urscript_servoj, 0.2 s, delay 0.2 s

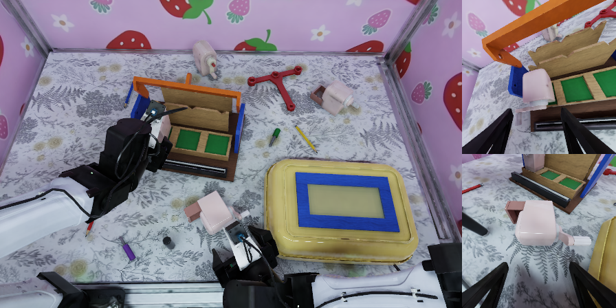R joints 88 86 22 10 44 43, 124 -30 39, 71 41 -58, 51 -86 1, 90. L joints -32 81 36 7 -25 9, 357 171 121, 83 -2 -55, -26 -89 -37, 69. Camera 0 -3 696, 47 -3 -88, -2 -100 3
servoj([1.5412, 1.5000, 0.3819, 0.1768, 0.7675, 0.7424]) # right
rq_move(0) # right
servoj([-0.5548, 1.4114, 0.6367, 0.1290, -0.4441, 0.1595]) # left
rq_move(58) # left

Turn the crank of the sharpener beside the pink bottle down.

servoj([-0.6329, 1.4291, 0.4439, 0.4918, -0.7093, 0.5167]) # left
rq_move(56) # left
